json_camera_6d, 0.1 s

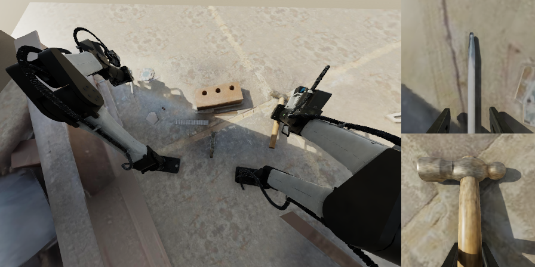R 380 -104 549, 26 -34 90, 93 35 -14, 23. L -409 -307 648, -5 -23 97, 96 -26 -1, 43. Camera 565, -6 -21 -98
{"right": {"position": [0.380, -0.104, 0.549], "rotation": [0.272, -0.872, -0.406, 0.926, 0.352, -0.136], "gripper": 0.023}, "left": {"position": [-0.409, -0.307, 0.648], "rotation": [-0.259, -0.938, -0.232, 0.965, -0.263, -0.012], "gripper": 0.043}}

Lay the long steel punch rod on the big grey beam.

{"right": {"position": [0.383, -0.124, 0.525], "rotation": [0.252, -0.840, -0.481, 0.924, 0.356, -0.137], "gripper": 0.000}, "left": {"position": [-0.406, -0.302, 0.656], "rotation": [-0.257, -0.941, -0.219, 0.965, -0.260, -0.015], "gripper": 0.042}}
